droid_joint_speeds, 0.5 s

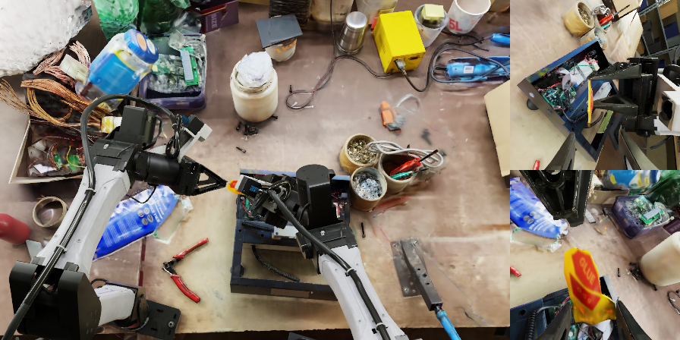R joints 29 83 50 -7 -31 -46, 303 34 160, 33 77 -55, 93 -17 32, 41. L joints 5 80 62 -56 59 11, 283 113 206, 22 -84 -50, -37 -55 75, 39. Camera 19 -42 1019, 35 10 -93, 27 -96 0

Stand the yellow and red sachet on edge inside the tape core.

[0.00, 0.00, 0.00, 0.00, 0.00, 0.00, 0.59, 0.00, 0.01, 0.01, 0.00, -0.01, 0.00, 0.57]
